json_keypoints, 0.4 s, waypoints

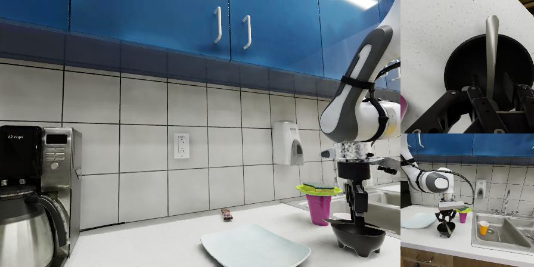R 403 -160 213, 0 0 -100, -68 73 0, 36. Camera 14 457 417, 93 -35 8, -35 -94 -2
{"arm": {"points": [403.2, -159.9, 333.2, 421.7, -180.6, 213.2, 383.9, -139.9, 213.2]}}

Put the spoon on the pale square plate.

{"arm": {"points": [403.7, -160.1, 329.0, 420.6, -179.4, 208.9, 385.6, -140.9, 209.1]}}
